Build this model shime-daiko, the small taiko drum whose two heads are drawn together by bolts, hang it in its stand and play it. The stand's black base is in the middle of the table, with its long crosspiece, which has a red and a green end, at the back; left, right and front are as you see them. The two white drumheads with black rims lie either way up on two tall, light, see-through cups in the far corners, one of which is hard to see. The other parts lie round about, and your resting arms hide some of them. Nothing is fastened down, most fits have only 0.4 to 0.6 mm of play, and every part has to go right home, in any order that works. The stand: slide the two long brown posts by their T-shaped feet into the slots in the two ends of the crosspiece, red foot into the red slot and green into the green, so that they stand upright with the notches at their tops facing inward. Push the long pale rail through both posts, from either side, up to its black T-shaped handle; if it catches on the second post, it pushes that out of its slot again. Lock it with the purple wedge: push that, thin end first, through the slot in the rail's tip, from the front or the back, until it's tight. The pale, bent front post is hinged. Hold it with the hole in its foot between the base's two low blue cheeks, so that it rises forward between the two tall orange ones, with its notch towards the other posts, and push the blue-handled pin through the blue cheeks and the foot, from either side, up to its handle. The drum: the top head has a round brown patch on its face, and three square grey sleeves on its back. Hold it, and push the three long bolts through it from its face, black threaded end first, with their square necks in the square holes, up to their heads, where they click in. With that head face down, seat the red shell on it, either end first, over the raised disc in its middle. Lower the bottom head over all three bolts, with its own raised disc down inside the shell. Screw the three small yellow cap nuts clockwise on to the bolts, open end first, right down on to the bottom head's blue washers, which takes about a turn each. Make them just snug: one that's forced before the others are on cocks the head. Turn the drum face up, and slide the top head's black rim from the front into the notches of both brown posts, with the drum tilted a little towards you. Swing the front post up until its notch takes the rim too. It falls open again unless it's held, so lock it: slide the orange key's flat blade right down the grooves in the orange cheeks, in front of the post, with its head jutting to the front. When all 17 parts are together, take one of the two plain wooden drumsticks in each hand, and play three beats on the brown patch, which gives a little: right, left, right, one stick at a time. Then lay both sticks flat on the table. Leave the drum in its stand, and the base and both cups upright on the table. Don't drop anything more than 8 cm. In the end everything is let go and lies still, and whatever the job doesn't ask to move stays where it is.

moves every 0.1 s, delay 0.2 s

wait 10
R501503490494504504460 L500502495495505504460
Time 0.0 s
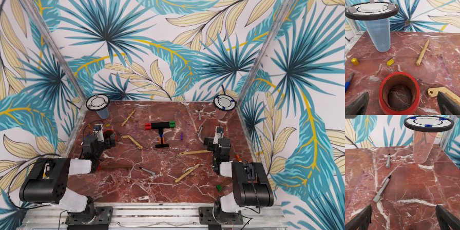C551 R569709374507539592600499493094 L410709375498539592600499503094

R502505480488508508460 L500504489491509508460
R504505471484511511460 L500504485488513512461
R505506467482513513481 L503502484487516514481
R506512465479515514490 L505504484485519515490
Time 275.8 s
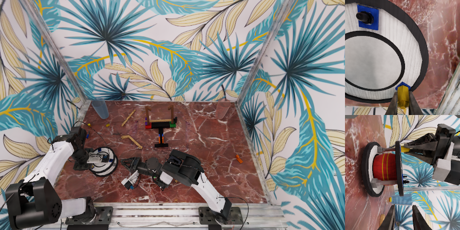C551 R440710334404500528500400500026 L403709327500600499506500400015

L500496501
L500495501
L500495501
L500495501
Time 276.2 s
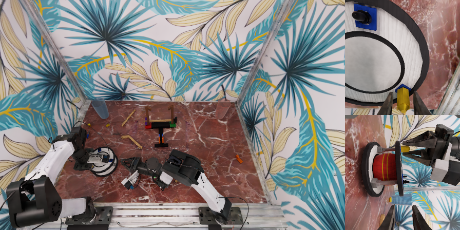C551 R440710334404500528500400500026 L403710327500600498506498400028

L500495501
L500495501
L500495501
L500495501
L499495501
L500496501
L500497500
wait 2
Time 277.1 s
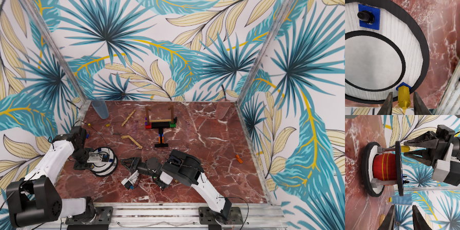C551 R440710334404500528500400500026 L403709327500600498507498400028

hold
hold
hold
hold
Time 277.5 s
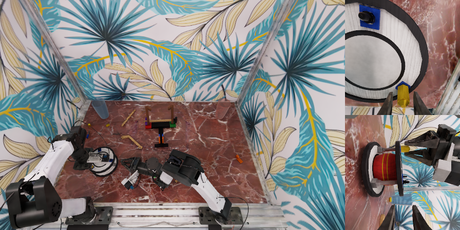C551 R440710334404500528500400500026 L403709327500600498507498400028

L500500500501500500472
L500500500501500500471
L500500501501500500486
L499501501500500500486
L500501501500500500486
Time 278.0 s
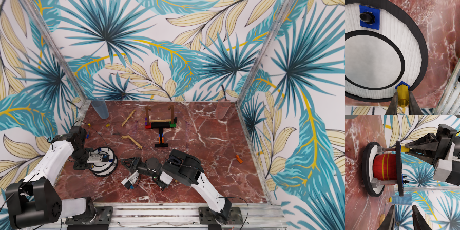C551 R440710334404500528500400500026 L403709327500600499507499400014

L500501501500483500490
L500501501500465500490
L500501501500450500490
L499501501500442500490
L500501501500456500490
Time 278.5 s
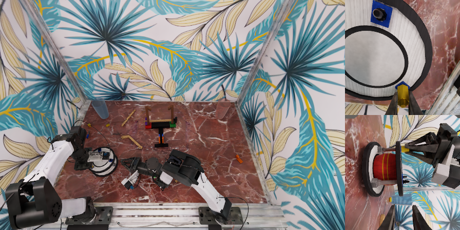C551 R440710334404500528500400500026 L403709327500600499524499403014

L500501501500472500490
L500501500500485500490
L500501501500492500490
L500501501500496500490
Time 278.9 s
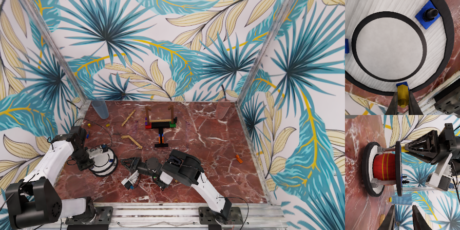C551 R440710334404500528500400500026 L403709326500600499559499419014

hold
hold
hold
hold
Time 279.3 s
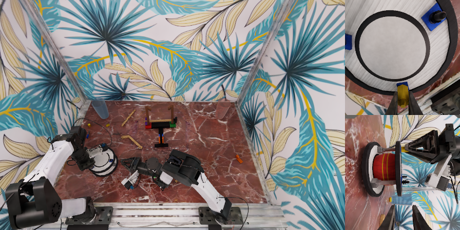C551 R440710334404500528500400500026 L403709326500600499563499423014

R501501505494504500508 L500501500500500500516
R501502510487508500508 L500500500500500500516
R502504516481512499500 L500500500500500500514
R503503520478515499500
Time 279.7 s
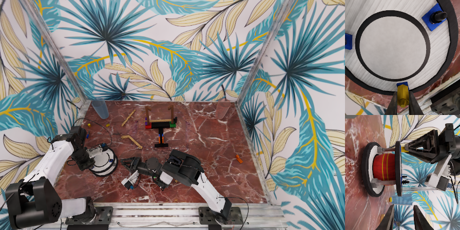C551 R440711335404500528500400502031 L403709326500600499564499423022

R503499521477517500500 L500493500
R502495522477517501500 L500485500
R501495522477517501500 L500478500
R501496523477517501500 L500474498
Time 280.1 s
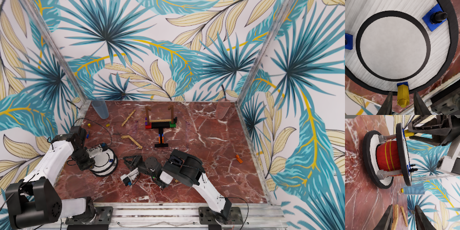C551 R442715340409510540499402522033 L403708327500600499564499423029

R502497523477518501500 L491482502500493500508
R503498523476518500500 L481489508501485499508
R504498523476518500500 L474496515502479499500
R504497522476518500500 L471499521503476499500
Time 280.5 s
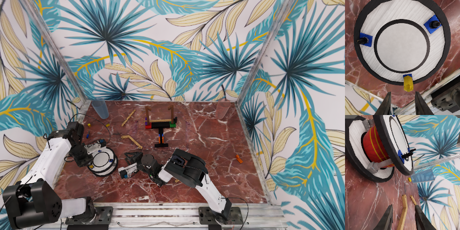C551 R442716346416520550503409542033 L401702329500600502566502425034

R505498522476518500500 L473501526504476499500
R506499522476518500500 L473500530506475499500
R507500522476518499500 L474501533507475500500
R508499522476518499500 L475503535507475500500
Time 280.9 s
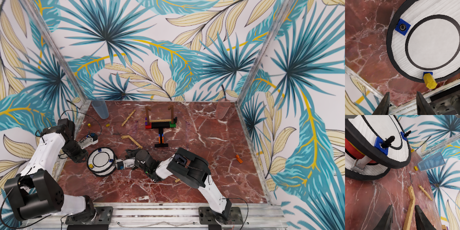C551 R442717351424533556511421560033 L393702334500600503582502442036

R508499521476518499500 L478505537508474500500
R508498520476518499500 L479506539508473500500
R509499519476518499500 L481506540508473500500
R510500518476518499500 L482506542508473500500
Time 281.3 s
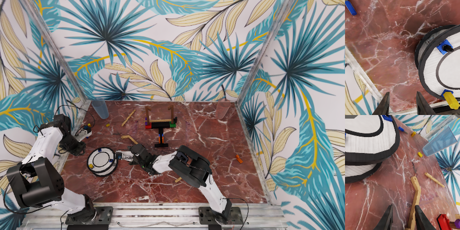C551 R443719357434547559521436574033 L386704344498600508593504464036

R511504517476517498500 L482506542508473500500
R512508516475517497500 L482507542508472500500
R512514514474517496500 L483507542508472501500
R512521512473516495500 L482507541508472501500
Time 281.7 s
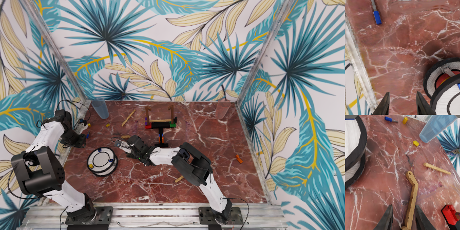C551 R444715364442557558534453581033 L382707355497599512599505488036

R513527509472515494500 L482507541508472502500
R513528507471515493500 L483507542508473502500
R513525506471515494500 L483507542507473503500
R513522505471515495500 L482507542507472503500
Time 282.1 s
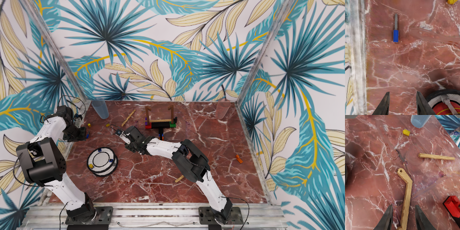C551 R445716371451569553548470582033 L378710366495598517599503515036

R514522504471514495500 L481508541507472503500
R515523503471514494500 L481508540507472503500
R515522496477510494500 L481508539507472503500
R514520489483506494500 L482508539507472503500
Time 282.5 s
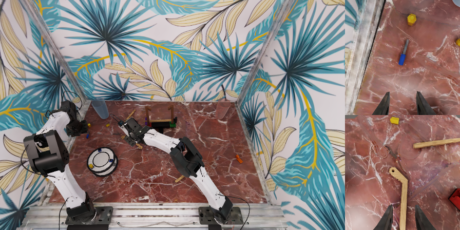C551 R445717377458579544561489579033 L375713378490597520592501540036

R513519484488502494500 L482508538507472503500
R507513487492500495500 L483507535506474504500
R504510490494499496500 L485505526504479504500
R503509491495499497500 L489506521502486504500
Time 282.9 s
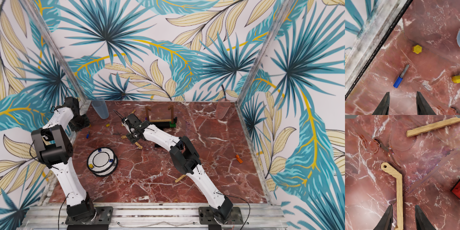C551 R448720378463585536566497575033 L371716390485596523579498562036

R502508493496499498500 L492506515500491503500
R501506495 L494508513499495503500
R501504497 L495507507498497503500
R500502499 L496506505498498503500
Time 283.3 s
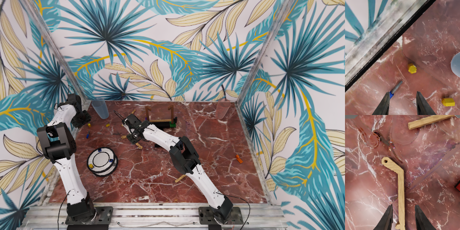C551 R449721376465588533566499575033 L369718398482595524570495571036

L496505506498499504500
L496505508499499504500
L496507508498499504500
L496507507498499503500
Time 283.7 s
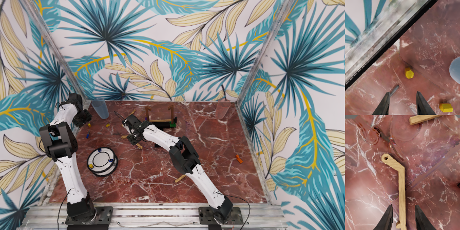C551 R449722376465588531566499575033 L369719400482595524569495572036

L495506506498499504500
L495505503498499504500
L496503500498499504500
L496503500498499503500
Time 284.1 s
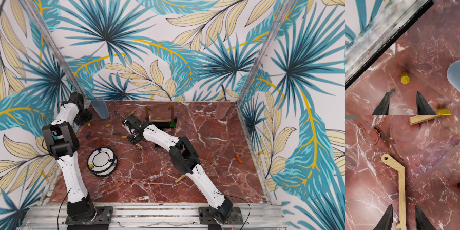C551 R449722376465588531566499575033 L369720402482595524569495572036

L496503500498499503500
L496503500498499503500
L496503499499500503500
L498502499
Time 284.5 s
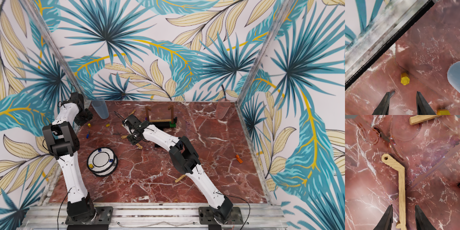C551 R449722376465588531566499575033 L368720403481595524569496573036

hold
hold
hold
hold
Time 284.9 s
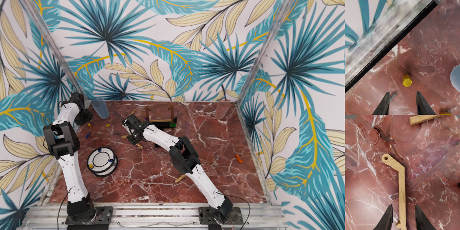C551 R449722376465588531566499575033 L368721403479595523568498573036

R495510500 L500507502499505500500
R492519500501499500500 L499511504499510501500
R492520500 L499512504499510500500
R495522501 L500515504499512500500
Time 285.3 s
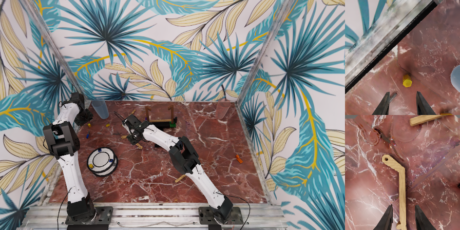C551 R449723376465588532566499575033 L368721403478595523569498572036

R497519504 L501516504499513499500
R498515506 L503516505499513499500
R499511506 L503513505500510498500
R500506505 L502512504500507498500
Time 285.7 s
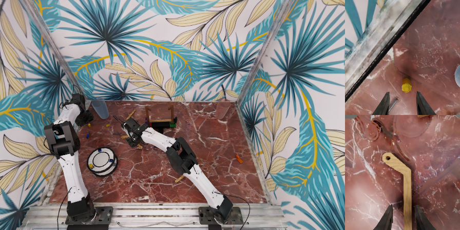C551 R447730375465588531565499576033 L368724404479595524577501564036

R501502504 L501512503501504498500
R501500504 L501513503501503497500
R502500503 L501514502500502497500
R502500503 L501514503500502497500
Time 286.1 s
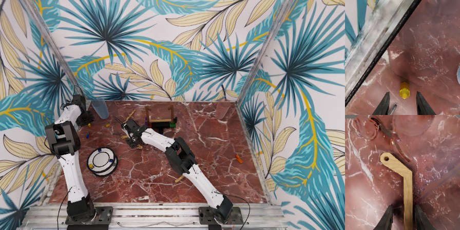C551 R446732376464588531565499576033 L368726405479595525580502560036

R502501503 L501514503501501497500
R502501503 L500510503501501497500
R502501502 L501506502501501498500
R502501501 L501505501
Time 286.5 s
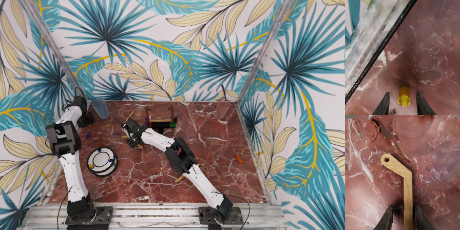C551 R446731376464588531565499576033 L368730405480595524581502559036

R502501501 L501504501
R501501500 L500504500
R501501500 L500504500
L501504500
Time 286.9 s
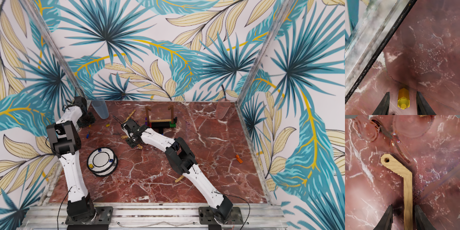C551 R446731376464588531565499576033 L368730405480595525581502559036

L500504500
L500503499
L499502499
L498500499
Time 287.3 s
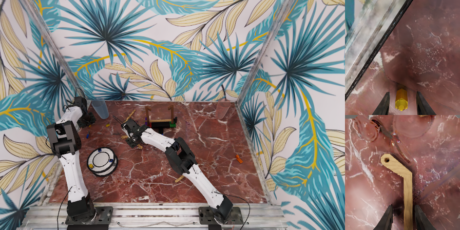C551 R446731376464588531565499576033 L368731406482595525581500558036

L498499500
L499498500
L499498501
L500499501
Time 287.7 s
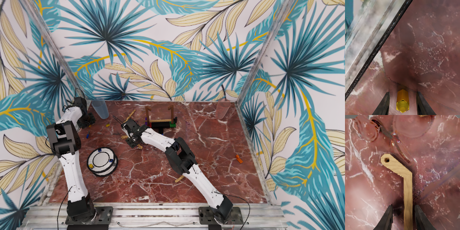C551 R446731376464588531565499576033 L368731405482595525581500558036

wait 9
L500498501
L500498501
R500501500500500500466 L500498501501500500463
R500501500500500500466 L500498501501500500463
R500501499500500500487 L500498500501500500485
R501501499500500499489 L500498500501500500486
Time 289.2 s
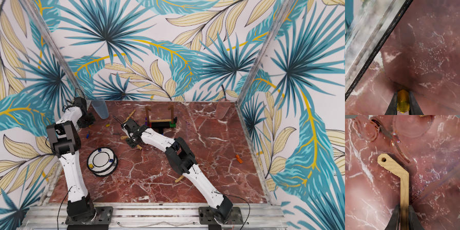C551 R446731376464588531565499576012 L368732405482595525581500558014

R501501499499500499489 L500498500501500500486
R501501499499500499489
hold
hold
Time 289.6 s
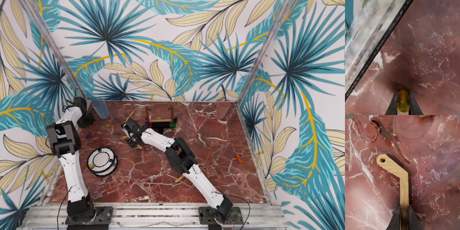C551 R446731376464588532565499576011 L368731406482595525581500558014

hold
hold
hold
hold
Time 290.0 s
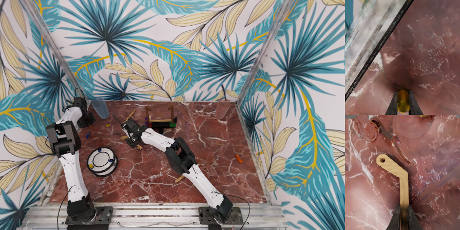C551 R446731376464588532565499576011 L368732406482595526581500558014

hold
hold
hold
hold
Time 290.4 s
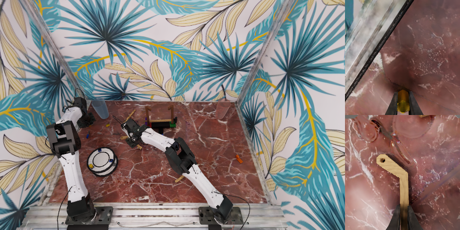C551 R446731376464588531565499576011 L368732406482595526581500558014

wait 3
R501481499 L500482491
R501461499 L500464483
R503463493500505501490 L508459476500498500490
R504471488502510503490 L515459475502496501490
R510483482502515502490 L522469472501494501490
R502476487504512505490 L517484481500495501490
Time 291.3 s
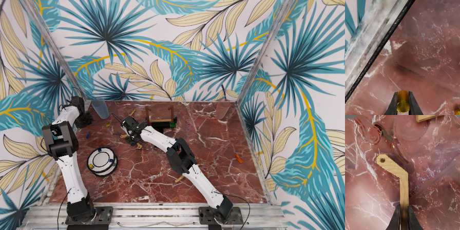C551 R448727375468590530566499575011 L369724399483595524581499559014

R499470489505514506490 L519488483500494502490
R500472490506516507490 L519487480501493502490
R503472487506518507490 L522482473501491503490
R501472492506514507490 L514480485503493504490
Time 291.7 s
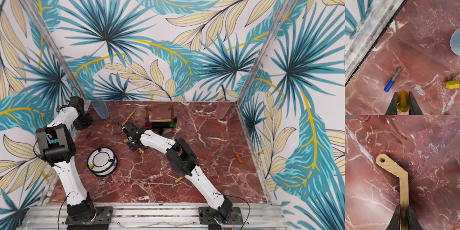C551 R451730368475592531574498568011 L376717390484596523578499562014

R501473492506515507490 L514479486503492504490
R502474491506517508490 L515483481502492504490
R505474487506519507490 L520485471500491503490
R502474491506515507490 L515487481500493503490
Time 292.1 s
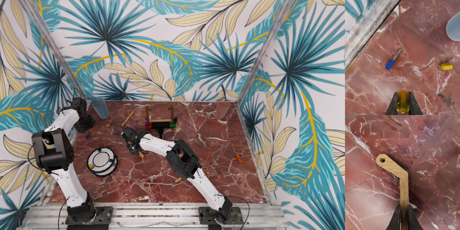C551 R454730363479591535582496558011 L382711383482596523575498567014

R502475491506515507490 L514484481501492503490
R504475490506517507490 L515486478500491504490
R507476486506519507490 L520487468499490503490
R504475490505515507490 L515488478499492503490
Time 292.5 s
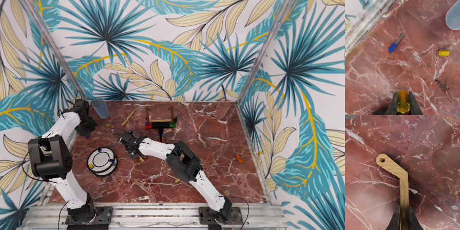C551 R456730358484591539588496546011 L388707375481595523571497571014

R505476489505516506490 L514490477500492503490
R506476489505517506490 L515493474499491504490
R509477485505519506490 L521494466498491504490
R507477488505515506490 L515493476499492504490
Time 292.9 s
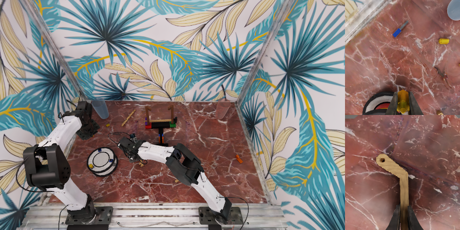C551 R458730353489591541594495534011 L395702367480595522566497575014

R508477488505515506490 L513494476499491504490
R509478488506517505490 L514498472499490504490
R511478484506519505490 L520500465498490504490
R507478488505515505490 L514499474498492504490
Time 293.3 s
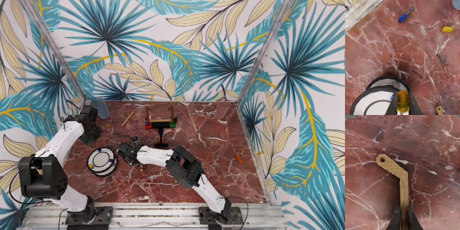C551 R461730348495590543597495522011 L402700358478595521562496579014

R511479484505518505490 L504504487499493504490
R515480480505522505490 L496512496499495504490
R518481475505525504490 L494517499498496504490
R517481475505524504490 L495514503500497504490
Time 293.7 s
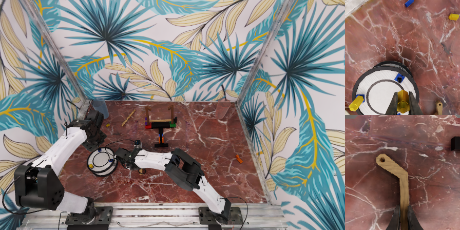C551 R463730342501590544600495508011 L408699350478595520558497582014

R516481480505522504490 L496510507501498504490
R514481490506517504490 L496508507501499504490
R510486497506511504490 L495506507501499504490
R506489502506507504490 L495505506500499504490
